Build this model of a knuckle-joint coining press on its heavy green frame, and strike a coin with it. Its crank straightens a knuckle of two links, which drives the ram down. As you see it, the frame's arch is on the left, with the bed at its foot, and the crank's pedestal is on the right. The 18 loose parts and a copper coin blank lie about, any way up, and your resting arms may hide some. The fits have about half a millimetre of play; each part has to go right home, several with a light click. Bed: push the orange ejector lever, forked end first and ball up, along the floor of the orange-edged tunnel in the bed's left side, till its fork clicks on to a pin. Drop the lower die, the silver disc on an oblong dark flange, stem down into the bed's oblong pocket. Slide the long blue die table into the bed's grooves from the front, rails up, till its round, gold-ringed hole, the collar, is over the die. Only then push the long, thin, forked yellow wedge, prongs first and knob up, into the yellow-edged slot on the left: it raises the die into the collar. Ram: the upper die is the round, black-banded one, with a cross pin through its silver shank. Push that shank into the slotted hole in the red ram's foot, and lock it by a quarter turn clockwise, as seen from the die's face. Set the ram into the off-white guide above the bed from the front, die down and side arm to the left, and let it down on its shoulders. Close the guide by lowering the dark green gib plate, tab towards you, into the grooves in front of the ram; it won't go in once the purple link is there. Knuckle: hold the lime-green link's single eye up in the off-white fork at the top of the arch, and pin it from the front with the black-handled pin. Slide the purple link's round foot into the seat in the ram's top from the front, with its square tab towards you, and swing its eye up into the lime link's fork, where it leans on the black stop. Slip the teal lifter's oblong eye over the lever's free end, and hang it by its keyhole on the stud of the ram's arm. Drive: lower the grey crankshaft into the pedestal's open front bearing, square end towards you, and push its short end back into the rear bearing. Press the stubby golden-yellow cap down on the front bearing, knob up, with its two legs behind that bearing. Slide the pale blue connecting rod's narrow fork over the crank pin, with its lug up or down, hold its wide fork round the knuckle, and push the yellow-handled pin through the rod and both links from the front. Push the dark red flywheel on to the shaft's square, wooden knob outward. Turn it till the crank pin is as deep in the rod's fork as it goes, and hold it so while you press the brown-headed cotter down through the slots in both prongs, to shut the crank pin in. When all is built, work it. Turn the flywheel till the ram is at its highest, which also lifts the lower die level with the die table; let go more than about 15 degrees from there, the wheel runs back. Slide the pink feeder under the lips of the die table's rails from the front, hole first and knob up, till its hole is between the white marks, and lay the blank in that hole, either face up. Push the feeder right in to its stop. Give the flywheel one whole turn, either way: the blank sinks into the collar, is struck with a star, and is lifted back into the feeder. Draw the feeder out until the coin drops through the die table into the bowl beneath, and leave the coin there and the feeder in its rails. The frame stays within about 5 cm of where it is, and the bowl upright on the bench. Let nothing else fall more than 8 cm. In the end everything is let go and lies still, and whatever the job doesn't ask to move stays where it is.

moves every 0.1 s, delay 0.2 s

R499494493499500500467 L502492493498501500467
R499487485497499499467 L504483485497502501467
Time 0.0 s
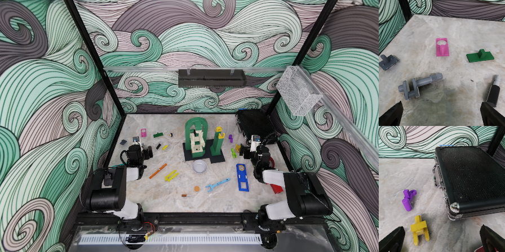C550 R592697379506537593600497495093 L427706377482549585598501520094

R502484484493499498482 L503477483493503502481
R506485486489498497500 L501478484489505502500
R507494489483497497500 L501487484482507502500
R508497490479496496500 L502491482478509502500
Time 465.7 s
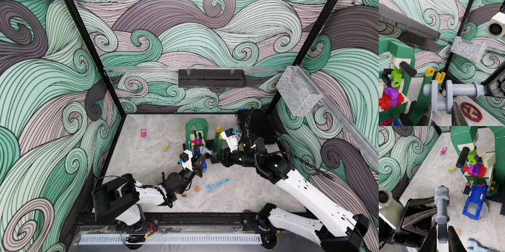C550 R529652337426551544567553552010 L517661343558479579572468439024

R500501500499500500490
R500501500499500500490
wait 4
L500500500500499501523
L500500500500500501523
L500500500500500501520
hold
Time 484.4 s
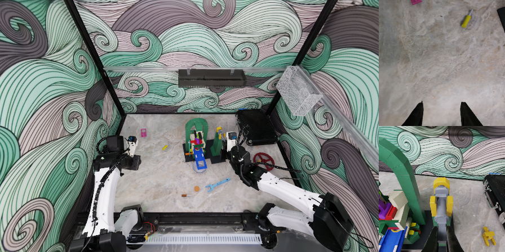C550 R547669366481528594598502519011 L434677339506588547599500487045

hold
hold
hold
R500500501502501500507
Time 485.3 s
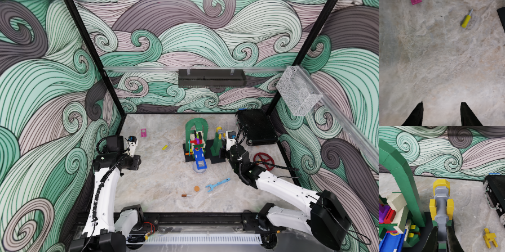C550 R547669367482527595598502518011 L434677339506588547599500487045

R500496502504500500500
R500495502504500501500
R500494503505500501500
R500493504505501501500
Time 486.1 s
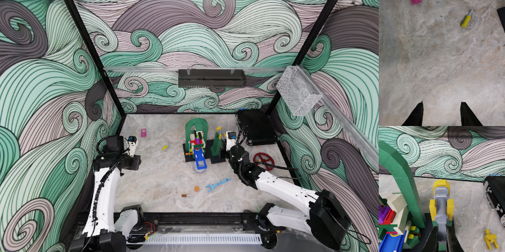C550 R547669367482526595598502518011 L434677339506588547599500487045

R500493503504501501500
R500493503504501501500
R500493503504501501500
R500493503504501501500
R500493503504501501500
R500493503504501501500
R500493503504501501500
R500493503504501501500
R500493503504501501500
R499496502503500501500
R498498500501499500500
R498499500
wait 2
R499499500501500500520
R499499500501500500520
R499497500501499500513
R499492499503500502500
R499491499503500502500
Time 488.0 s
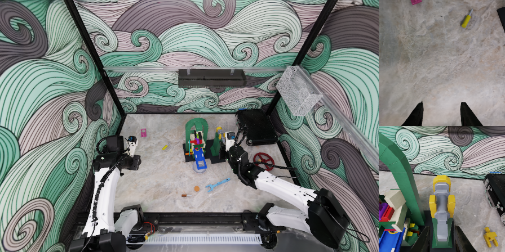C550 R547671367482529594598501519030 L434677339506588547599500487045

R500491500503500502500
R501491500503500502500
R501492500503500502500
R499494500
R499497500
hold
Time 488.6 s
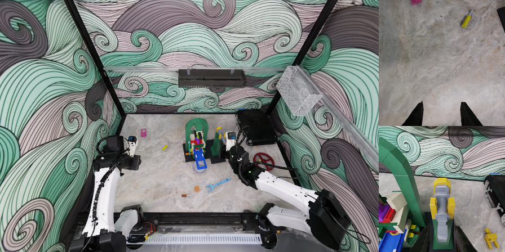C550 R547669367481526595598503519030 L434677339506588547599500487045

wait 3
R501500498
R501500496
R502499493
R503498490
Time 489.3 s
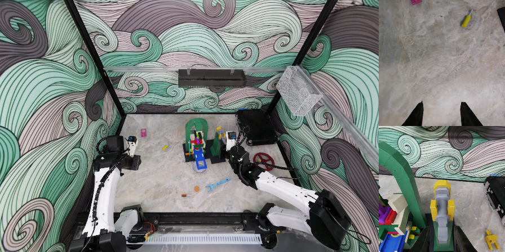C550 R547669367481525595598503519030 L434677339506588547599500487045

R503499487
R503500485
R504502483497501497500
R505504482497502497500
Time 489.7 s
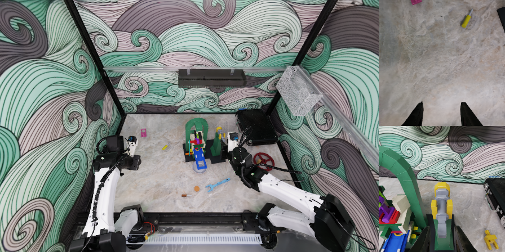C550 R547666364480523595598504520030 L434677339506588547599500487045

R503509473494500497507
R501514465490499497507
R495526464485497495500
R491537467481495494500
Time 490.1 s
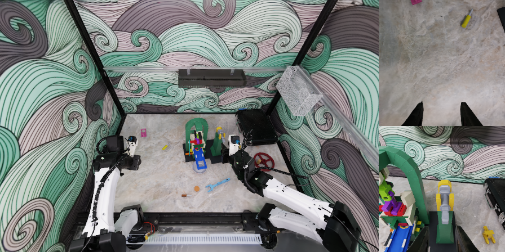C550 R547665357477524594597504523037 L434677339506588547599500487045

R494537478482497493500
R494537478481497493500
R491537475480495493500
R490528478483495495500
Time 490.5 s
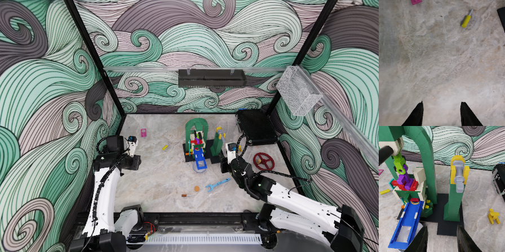C550 R544673348474539588596502527037 L434677339506588547599500487045

R491527475482495495500
R493528471480496494500
R494523475483496495500
R498525471481497493500
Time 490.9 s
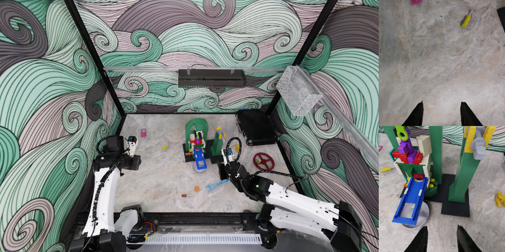C550 R541682341471554579594502533037 L434677339506588547599500487045

R501527467480497492500
R501521472483498493500
R505523469482499491500
R509523468481499490500
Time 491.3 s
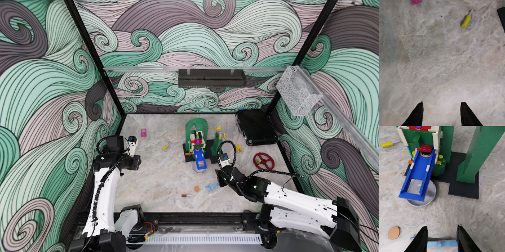C550 R540690333471567568593502538037 L434677339506588547599500487045

R507518471484499491500
R509519475485500491500
R509519480487501492500
R508518482488501492500
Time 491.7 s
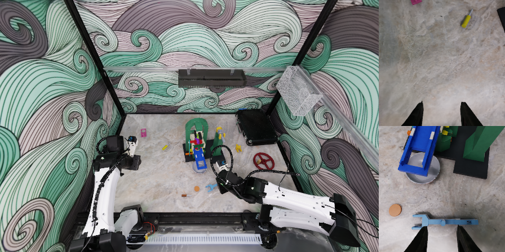C550 R541695326475578557592500539037 L434677339506588547599500487045

R507515485491501494500
R506513490493501495500
R505513494495501496500
R506515496495501495500
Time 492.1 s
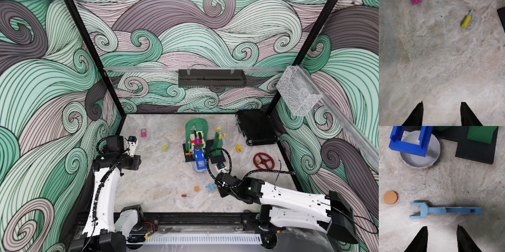C550 R542700322478583551592500539037 L434677339506588547599500487045

R506516497496502495500
R505514499497502496500
R504513499497502497500
R505511500497502498500
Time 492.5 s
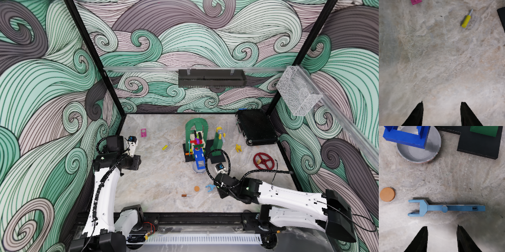C550 R542703322480585549592498540037 L434677339506588547599500487045

R505509499498501498500
R505507499498501497500
R505505498498501497500
R504504498498501497500
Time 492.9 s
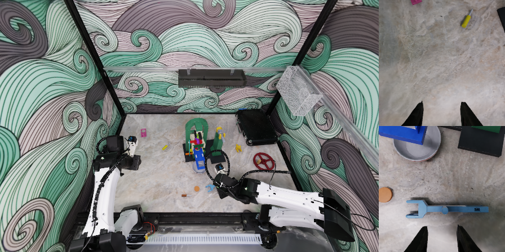C550 R542705322480585549592499539037 L434677339506588547599500487045

R505504498498501497500
R505504498498501497500
R504503498498501497500
R504503498498501498500
R504502499
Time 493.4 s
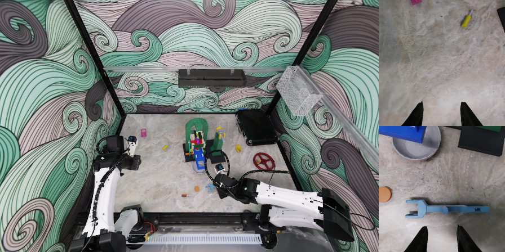C550 R542705322481585548592498539037 L434677339506588547599500487045

R502500500
hold
hold
hold
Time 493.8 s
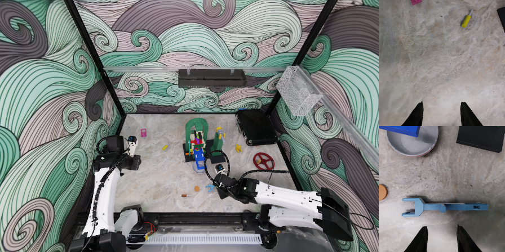C550 R543706322483587547592497539037 L434677339506588547599500487045

R499498501
R499498501
R499498500
R499498500
R499498500
R499498500
R497502504
R496507507
R495510510501499501500
R494513510
R495512507502497501500
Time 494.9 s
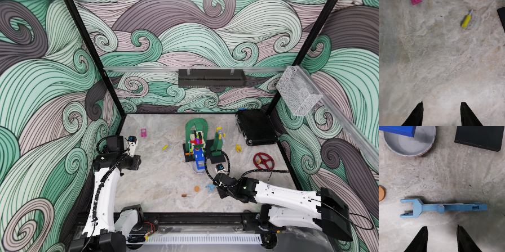C550 R543707323483587547593498537037 L434677339506588547599500487045

R497514505501497500500
R498514504
R498513504
R499513503
